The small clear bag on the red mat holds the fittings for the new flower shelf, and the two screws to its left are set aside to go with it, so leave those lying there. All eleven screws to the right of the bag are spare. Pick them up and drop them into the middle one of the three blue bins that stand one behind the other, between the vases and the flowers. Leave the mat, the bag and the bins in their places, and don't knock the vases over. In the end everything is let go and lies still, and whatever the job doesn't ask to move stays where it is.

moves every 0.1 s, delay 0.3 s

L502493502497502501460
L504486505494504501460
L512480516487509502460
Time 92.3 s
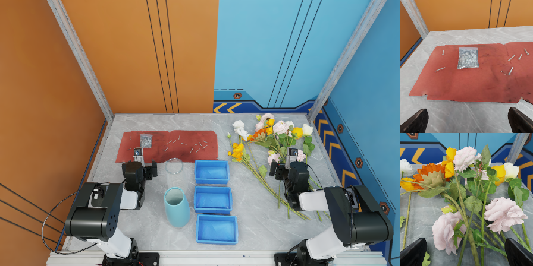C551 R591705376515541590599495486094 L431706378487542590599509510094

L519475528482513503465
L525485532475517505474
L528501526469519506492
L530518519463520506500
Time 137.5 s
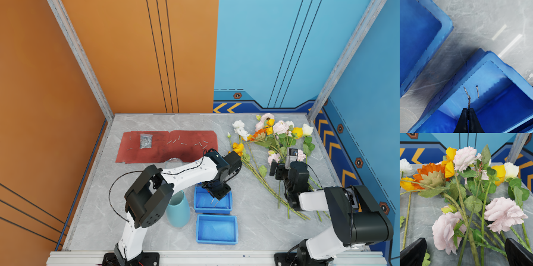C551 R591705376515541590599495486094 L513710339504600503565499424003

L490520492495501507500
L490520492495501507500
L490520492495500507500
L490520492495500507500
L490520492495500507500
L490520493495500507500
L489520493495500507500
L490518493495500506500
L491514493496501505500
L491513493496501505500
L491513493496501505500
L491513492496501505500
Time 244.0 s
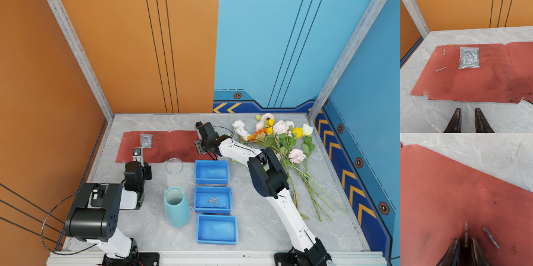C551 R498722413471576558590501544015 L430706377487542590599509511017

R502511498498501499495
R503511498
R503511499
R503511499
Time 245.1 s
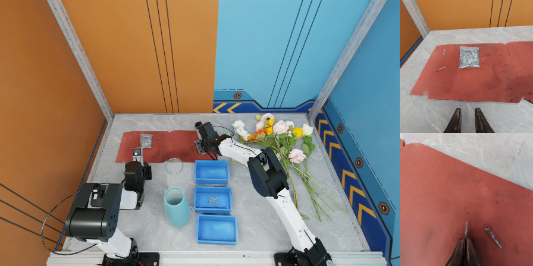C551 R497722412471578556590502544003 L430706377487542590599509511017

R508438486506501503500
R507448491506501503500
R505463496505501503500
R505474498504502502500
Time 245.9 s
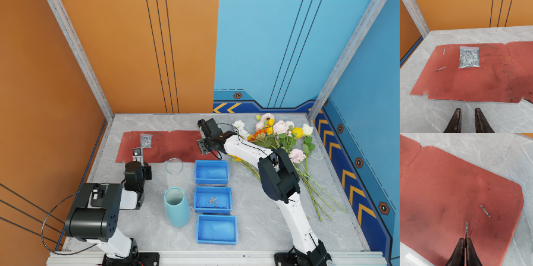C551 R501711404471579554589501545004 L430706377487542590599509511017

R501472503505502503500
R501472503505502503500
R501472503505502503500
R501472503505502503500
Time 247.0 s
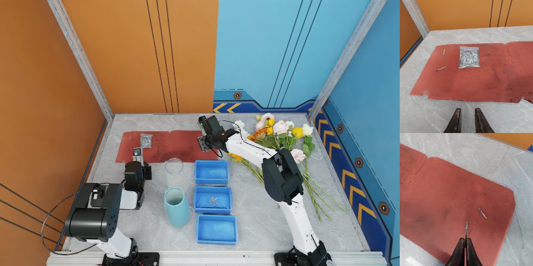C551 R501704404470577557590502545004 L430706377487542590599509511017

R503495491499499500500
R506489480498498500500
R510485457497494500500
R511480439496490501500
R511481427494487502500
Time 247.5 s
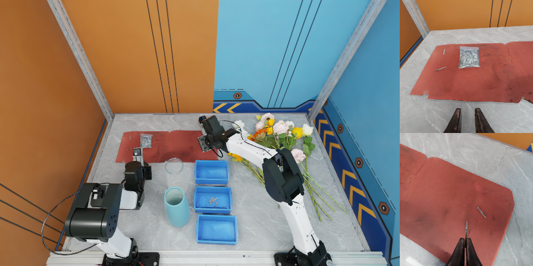C551 R503704402471578556590501544004 L430706377487542590599509511017

R508484425494485504500
R509489424493485503500
R510495422492484502500
R510497421492484502500
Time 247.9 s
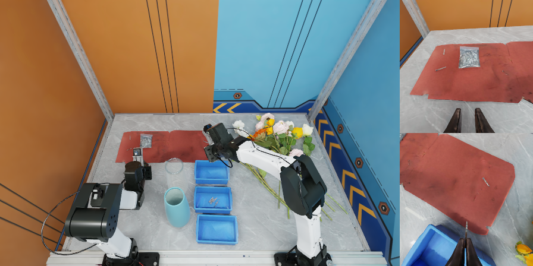C551 R508699383469581550586503550004 L430706377487542590599509511017

R512500419491484501500
R508518427490484500500
R503536436489485499500
R496554460489486499500
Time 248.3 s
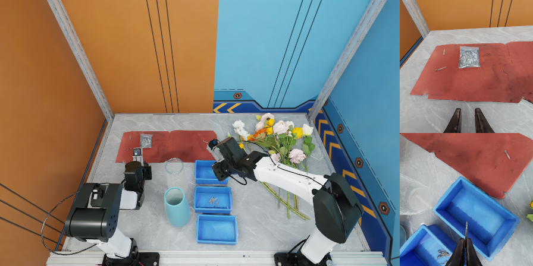C551 R513694358460582541579508561004 L430706377487542590599509511017

R489560480490487499500
R483549497494490502500
R482542502497493503500
R488526502498495503500
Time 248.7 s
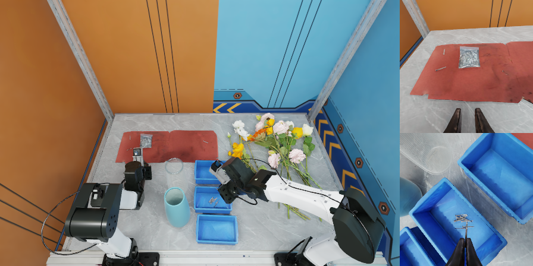C551 R515703339457586527570513570004 L430706377487542590599509511017

R491515502499496502500
R493509501499496502500
R496510499498497501500
R497511498497497500500
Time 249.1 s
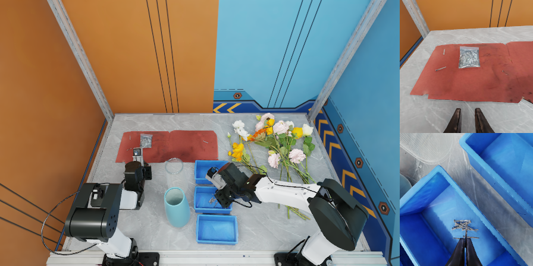C551 R512714339455587523567516572004 L430706377487542590599509511017

R498512497497497499500
R498513497497497499500
R499513497497497499500
R499513497497497499500
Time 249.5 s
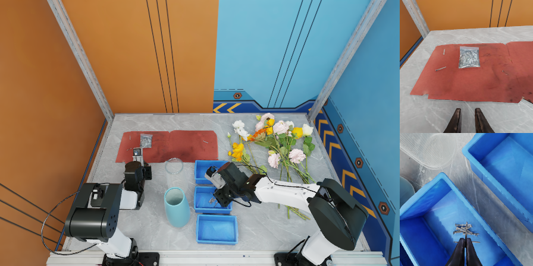C551 R511713340453585524566516573004 L430706377487542590599509511017

R499513497497497499500
R499513497497497499500
R499513497496497499500
R499513496496497499500
R499513496496498499500
R499513496496498499500
R499513497496498499500
R500513497496498499500
R500513497496498499500
R500513497496498499500
R499513496496498499500
R499513496496498499500
R500512497497498499500
R500509498498498499500
R500509498498498499500
R500509498498498499500
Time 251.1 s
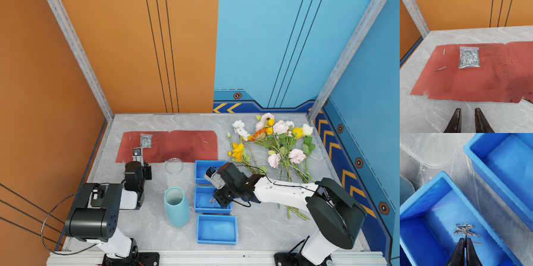C551 R511714339453586522566517574004 L430706377487542590599509511017

R500509498498498499517
R500509498498498499517
R500509498498498499511
R500509498498498499500
R500508498
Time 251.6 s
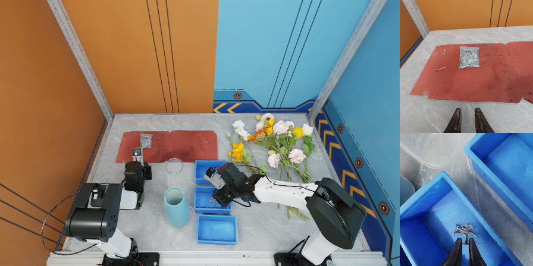C551 R511714339453585522566517574014 L430706377487542590599509511017

R500505498
R504487499500500500500
R508471499502501500500
R512449509505501500500
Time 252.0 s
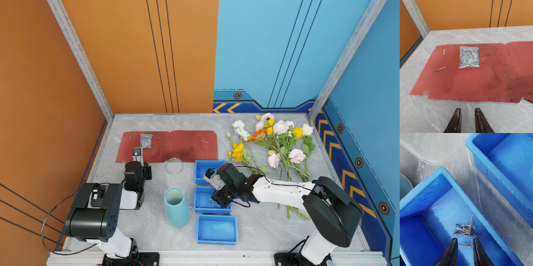C551 R511716339454586520564517575020 L430706377487542590599509511017

R514427523508502501500
R509433550510503501500
R507453565510503499500
R504486571508502496500
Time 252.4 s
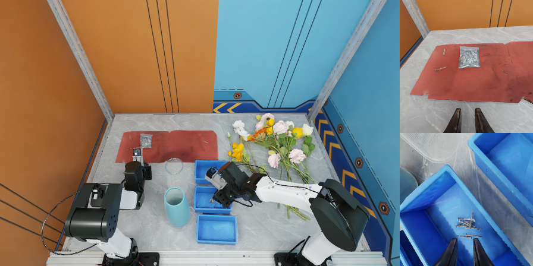C551 R512706341453585522564516575020 L430706377487542590599509511017

R499510572505500494500
R495519572506500495500
R491514576508500497500
R488508579511500499500
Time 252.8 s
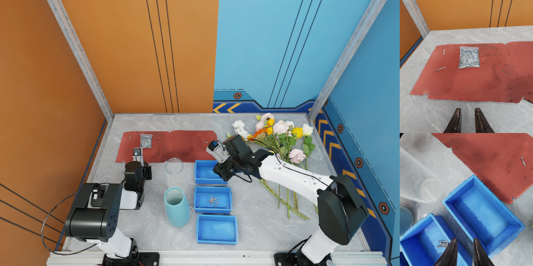C551 R512695362452581533567509574020 L430706377487542590599509511017

R486505583513500501500
R487507583513501501500
R489509581512502500500
R490514568511502500500
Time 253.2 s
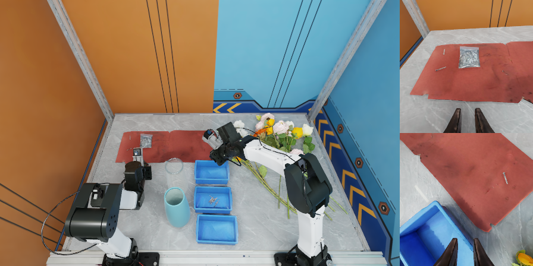C551 R509705388456581538567502574020 L430706377487542590599509511017

R492517555510502499500
R495518535507502499500
R496515525506502499500
R499505517505502500500
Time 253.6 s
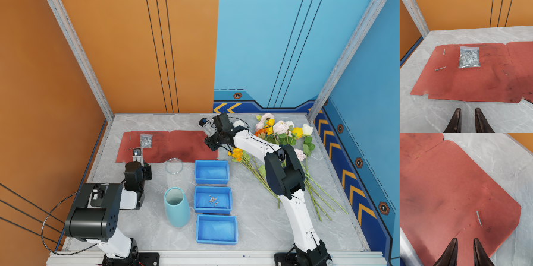C551 R505711409455577545568496574020 L430706377487542590599509511017

R500494514505502500500
R500488513505502501500
R501486513505503501500
R502489511504503501500
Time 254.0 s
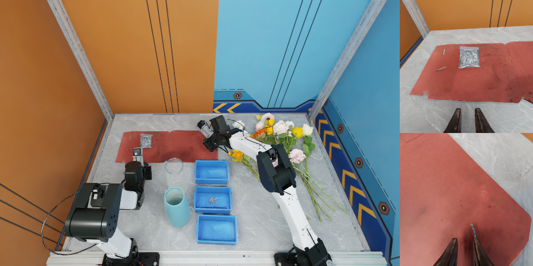C551 R503720413456578546567494574020 L430706377487542590599509511017

R502491510503503500500
R502491510503503500500
R502491510503503500500
R503493509503503500500
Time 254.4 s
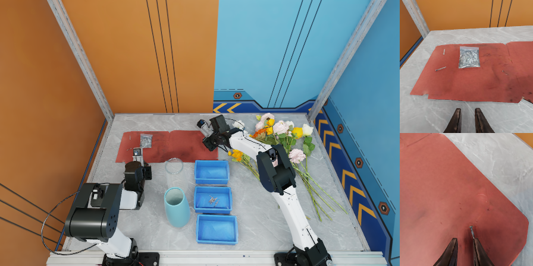C551 R503719414456577547567494574020 L430706377487542590599509511017

R503495508502503500500
R503495507502502500500
R503495506
R503496506
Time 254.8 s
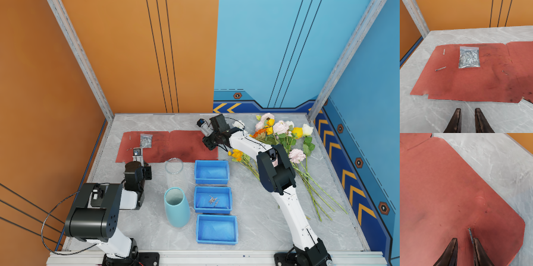C551 R503717415456576548567493574020 L430706377487542590599509511017

R503496506
R503496506
R503496506
R503496506
R502496506
R502496505
R501497503
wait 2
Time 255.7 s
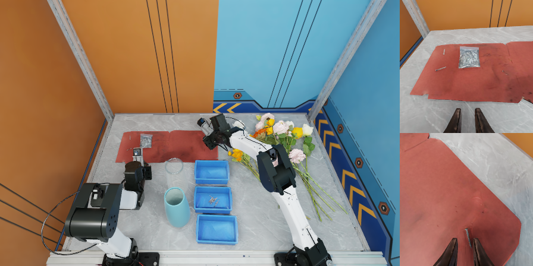C551 R503717416456576549568492573020 L430706377487542590599509511017

hold
R498501502
R496503504
R495505505500499501500
R495507504
R495508502
R494508502499498501500
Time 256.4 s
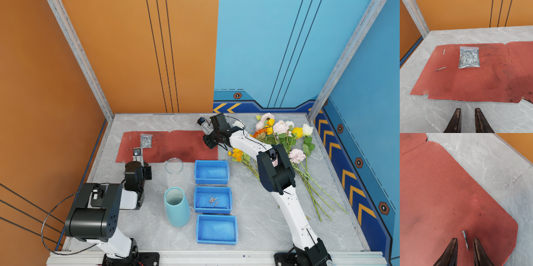C551 R503717417456575550568491573020 L430706377487542590599509511017

R495506501
R496506498
R497507497
R497508497498499501500
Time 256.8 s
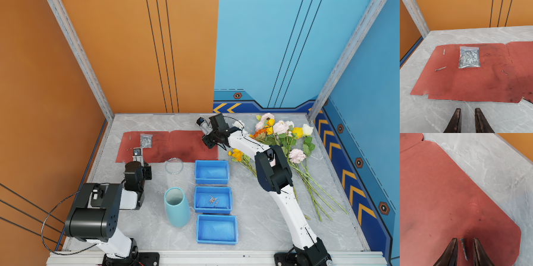C551 R502719419456575550568491573020 L430706377487542590599509511017

R498511496497499501500
R498511495497498500500
R498511495497498500500
R498510495497498500500
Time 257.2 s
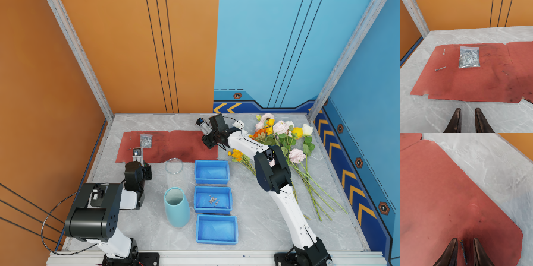C551 R502720419456575550568491573020 L430706377487542590599509511017

R498510495497499501500
R498512495497499500500
R499515494496499500500
R499517493496498500500
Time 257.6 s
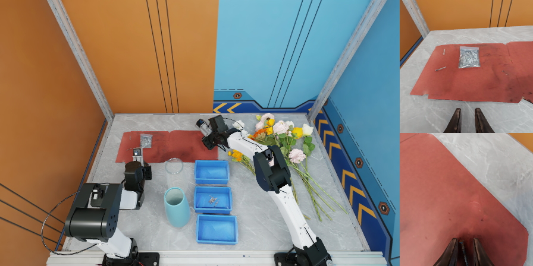C551 R502722419457575549568491573020 L430706377487542590599509511017

R500520493495498499500
R500500500500500500500
R500500500
hold
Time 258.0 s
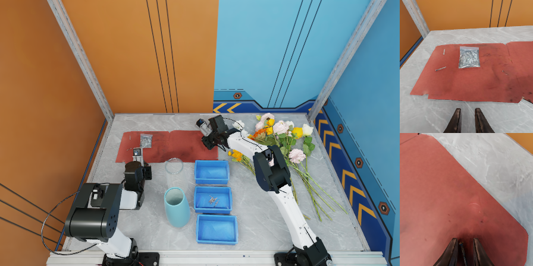C551 R502722420456575550568491573020 L430706377487542590599509511017

hold
R501506498
R501512497498500499500
R501512497498500499495
R501512497498500499495
R502512497498500499494
R502511496497500498494
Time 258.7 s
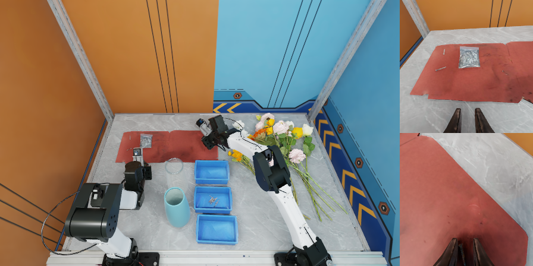C551 R501722420456574550568491573019 L430706377487542590599509511017

R502512496497500498495
R502511496497500498495
R502511495497500498495
R502511495497500498495
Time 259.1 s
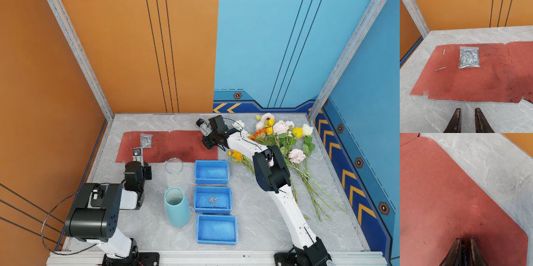C551 R501722420456574551568491573011 L430706377487542590599509511017

R503511495497500498500
R503511495497500498500
R502511495497500498500
R502494496498500499507
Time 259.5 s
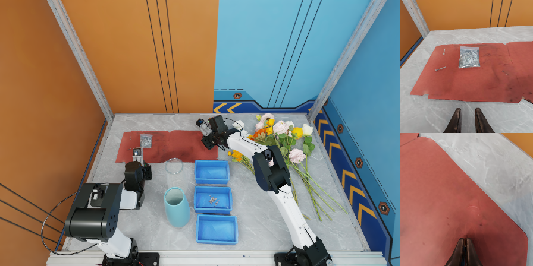C551 R501722420456574551568491573004 L430706377487542590599509511017

R502476497
R507463491
R511452487
R517450480
R519445477
R515451481
R510461485
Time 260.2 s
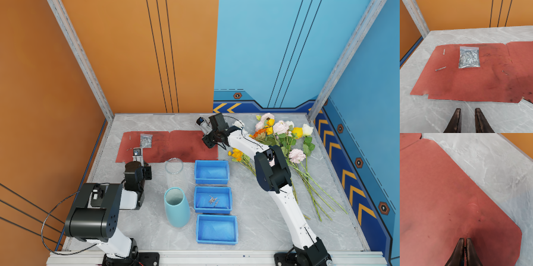C551 R503718419457576549568492573004 L430706377487542590599509511017

R505475489
R504486489
R503488491
R503486491
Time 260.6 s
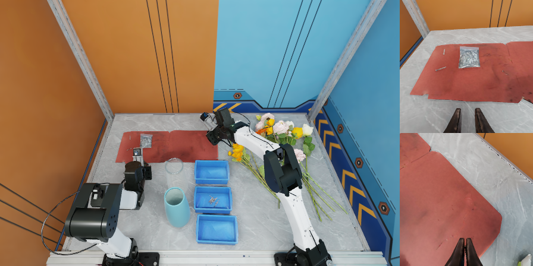C551 R507707415457575551569491572004 L430706377487542590599509511017

R502484493
R502484493
R502484493
R502484492
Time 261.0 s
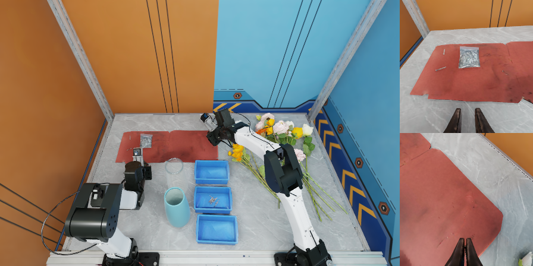C551 R507708415457576550569491572004 L430706377487542590599509511017

R502484493
R502484493
R502483493
R502483493
R502483493
R502483493
R502483493
R502483493
R501484494
R500486496
R499493497
R499501497
R499503497
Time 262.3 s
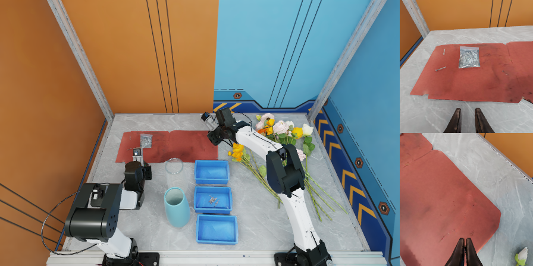C551 R508704414457575550569491572004 L430706377487542590599509511017

R499503497
R499502498
R499502498
R499502498
R501496489
R502490480497500500500
R503485459493500499500
R501480444491501498500
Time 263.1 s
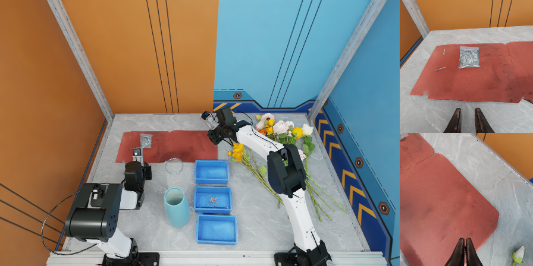C551 R508704413457575550568491572004 L430706377487542590599509511017

R500483428487502497500
R497488420485503495500
R499496418483504494500
R504501418481505493500
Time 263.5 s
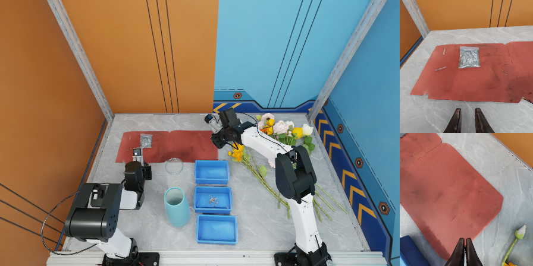C551 R512699401459579545569494572004 L430706377487542590599509511017

R508505419480506492500
R509504418480506491500
R508509417480506491500
R508514416480506491500
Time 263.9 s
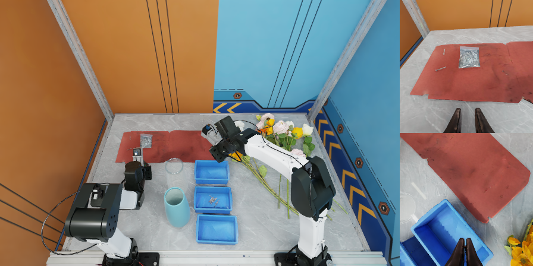C551 R510693376462586534569502573004 L430706377487542590599509511017

R507533426480507490500
R505550437480507490500
R503560459482507490500
R499561474484506492500
